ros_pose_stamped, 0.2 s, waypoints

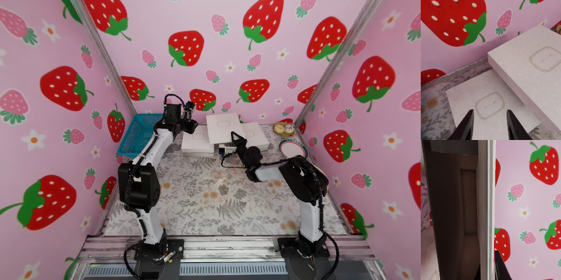R 493 -40 187, 93 34 15, -17 3 99, 8. L 537 176 230, 71 -41 -57, -50 -87 1, 39. Camera -51 89 798, 64 -1 -77, -1 -100 0
right_pose: {position: {x: 0.4927, y: -0.0396, z: 0.1866}, orientation: {x: 0.352, y: 0.550, z: 0.603, w: 0.458}}
right_gripper: {position: 0.0078}
left_pose: {position: {x: 0.5368, y: 0.1762, z: 0.2301}, orientation: {x: 0.857, y: -0.227, z: 0.447, w: 0.122}}
left_gripper: {position: 0.0388}

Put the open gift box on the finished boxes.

right_pose: {position: {x: 0.4920, y: 0.0049, z: 0.1862}, orientation: {x: 0.361, y: 0.534, z: 0.600, w: 0.474}}
right_gripper: {position: 0.0013}
left_pose: {position: {x: 0.5391, y: 0.1747, z: 0.2381}, orientation: {x: 0.849, y: -0.233, z: 0.459, w: 0.124}}
left_gripper: {position: 0.0385}
